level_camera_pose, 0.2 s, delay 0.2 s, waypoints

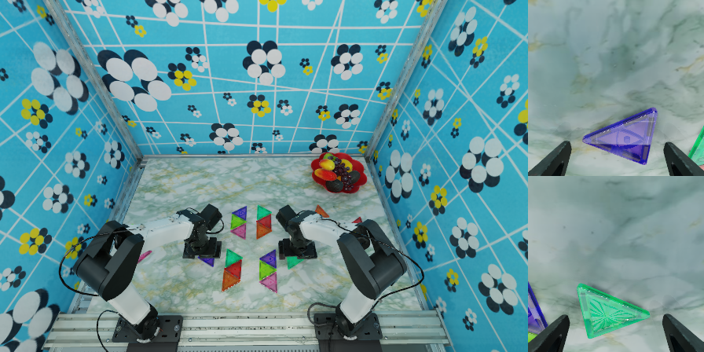R 115 878 336, 1 100 -2, 100 0 3, 84. L -218 879 341, -1 100 -2, 100 1 1, 83. Camera 898, 0 77 64, 100 0 0
R529719334501600498600500503084 L446720335499600498600501501083

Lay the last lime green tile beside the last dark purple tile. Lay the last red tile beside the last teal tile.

R536712338500600499598500482085 L438712338499600499600501500085
